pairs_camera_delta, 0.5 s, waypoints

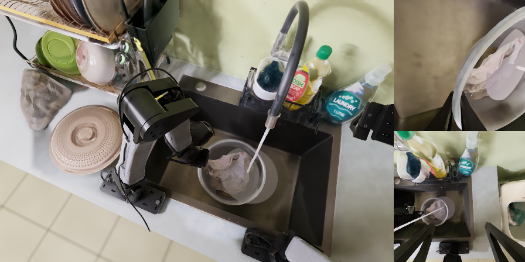R 371 1 432, 18 -1 98, 92 35 -16, 92. L 18 124 845, 33 40 85, 91 12 -41, 12. Camera 907, 1 -43 -90

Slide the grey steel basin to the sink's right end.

R: position x=+0 y=+0 z=+0 | L: position x=+3 y=-4 z=-8 rotation rx=-1.6 ry=+3.4 rz=-0.7 grip=-12
